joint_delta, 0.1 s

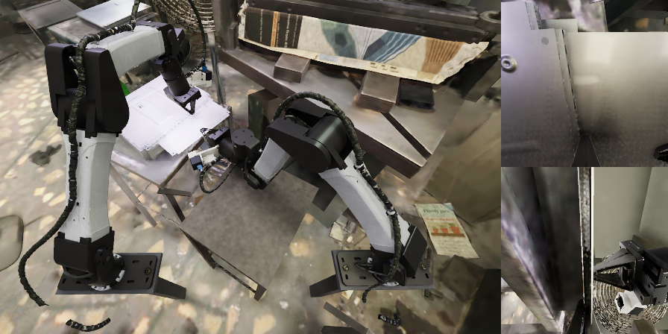R joints 48 146 69 76 0 -90, 397 134 50, 67 75 -1, 0 1 100, 2. L joints -13 138 125 -71 7 29, 474 181 66, 6 -14 -99, -67 -74 6, 0. Camera -84 -2 561, 56 -1 -83, -1 -100 1

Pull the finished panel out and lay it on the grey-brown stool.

R500500500500500500498 L478479463512452466501
